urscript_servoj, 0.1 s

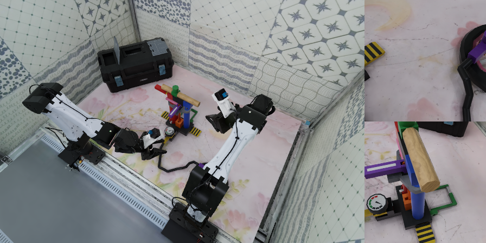R joints -4 88 90 -69 -56 -65, 331 -186 297, 26 82 -52, 96 -29 1, 57. L joints -77 80 36 12 -29 -15, 167 -44 139, 63 -62 -47, -70 -71 0, 49. Camera -131 -339 964, 46 30 -84, 54 -84 0
servoj([-0.0670, 1.5359, 1.5710, -1.2065, -0.9787, -1.1371]) # right
rq_move(94) # right
servoj([-1.3393, 1.4031, 0.6212, 0.2166, -0.5039, -0.2665]) # left
rq_move(118) # left

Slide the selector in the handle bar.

halt
